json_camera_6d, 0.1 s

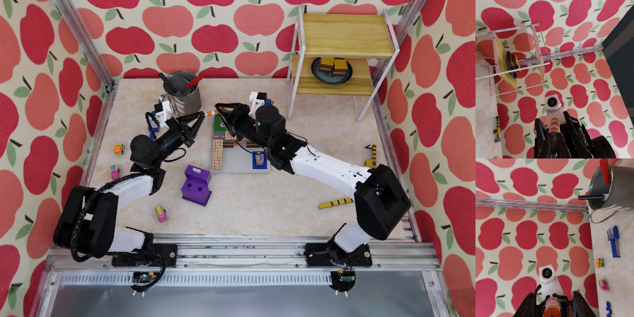R -48 -137 835, -75 -50 43, 16 49 86, 35. L -108 -123 838, 75 -66 9, -11 -25 -96, 5. Camera 968, -1 -48 -87
{"right": {"position": [-0.048, -0.137, 0.835], "rotation": [0.640, -0.710, 0.293, 0.156, 0.493, 0.856], "gripper": 0.035}, "left": {"position": [-0.108, -0.123, 0.838], "rotation": [-0.656, -0.708, 0.262, -0.113, -0.252, -0.961], "gripper": 0.005}}

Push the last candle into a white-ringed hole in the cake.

{"right": {"position": [-0.050, -0.136, 0.833], "rotation": [0.636, -0.713, 0.294, 0.151, 0.489, 0.859], "gripper": 0.036}, "left": {"position": [-0.109, -0.123, 0.838], "rotation": [-0.657, -0.707, 0.262, -0.113, -0.252, -0.961], "gripper": 0.000}}
